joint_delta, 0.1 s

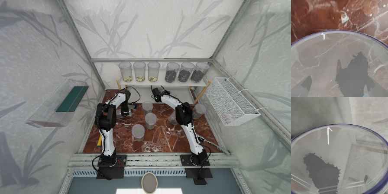R joints 28 144 120 -39 63 -30, 557 -180 93, 59 -69 -41, 27 -32 91, 85. L joints -10 120 93 -66 -9 65, 381 264 50, -4 17 -98, -97 -26 0, 87. Camera -53 61 802, 64 0 -77, -1 -100 0

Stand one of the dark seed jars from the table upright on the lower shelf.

R509462477489523502459 L496439463521506481459
